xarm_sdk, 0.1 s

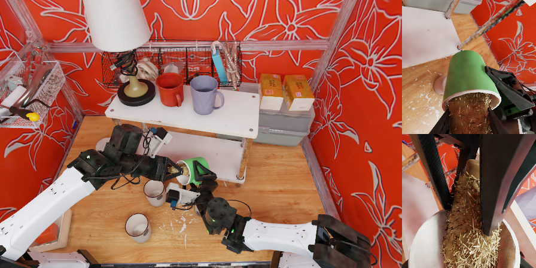R 252 -22 251, 91 40 5, 15 -45 88, 74. L 240 23 280, 20 -79 -58, -53 -59 61, 40. Camera -126 -55 882, 64 0 -76, -1 -100 -1
right.set_servo_cartesian([251.5, -22.0, 251.5, 86.7, -28.4, 115.5])
right.set_gripper_position(667)
left.set_servo_cartesian([240.3, 23.2, 279.8, 133.4, -32.5, -12.4])
left.set_gripper_position(357)

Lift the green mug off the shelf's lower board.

right.set_servo_cartesian([252.4, -24.6, 252.3, 86.5, -28.5, 115.0])
right.set_gripper_position(571)
left.set_servo_cartesian([243.4, 28.3, 269.6, 123.6, -4.9, 9.0])
left.set_gripper_position(265)
